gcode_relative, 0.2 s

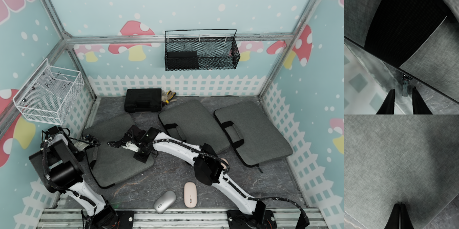R 279 197 44, 11 32 -94, 95 -33 0, 0. L 280 523 22, 16 8 -98, -56 -81 -16, 24. Camera -124 36 886, 63 0 -78, 0 -100 0

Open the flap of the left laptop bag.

T2 G91 G1 X-0.1 Y-1.3 Z23.2 A-0.2 B-4.4 C1.7 S24.3
